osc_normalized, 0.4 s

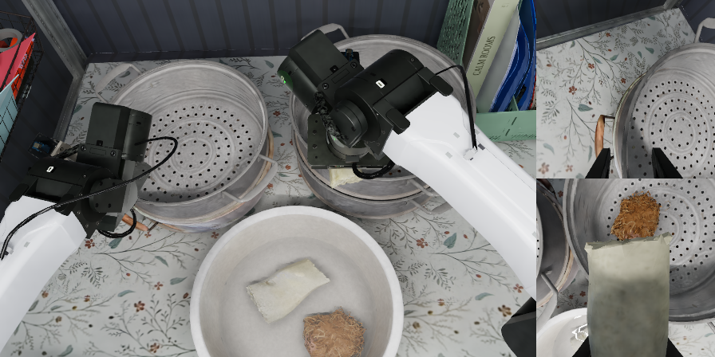R 361 -29 226, 39 3 -92, 1 -100 -3, 39. L 327 318 190, 48 41 -78, 84 -48 26, 38. Camera 3 1 793, 48 11 -87, 6 -99 -10

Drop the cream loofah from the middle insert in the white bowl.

[-0.565, 0.310, -0.213, -0.113, 0.106, 0.080, 1.00, 0.002, 0.000, 0.001, 0.000, 0.000, 0.000, 0.18]
